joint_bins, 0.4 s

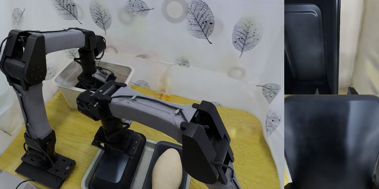R joints 78 124 115 -82 1 75, 84 74 123, -1 -4 -100, 5 -100 3, 91. L joints -2 104 84 -72 1 84, 325 317 114, -5 0 -100, -100 -7 5, 35. Camera -179 -108 692, 66 25 -70, 35 -94 0

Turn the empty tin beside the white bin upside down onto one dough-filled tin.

128 127 127 129 128 128 255 128 128 128 128 128 128 101
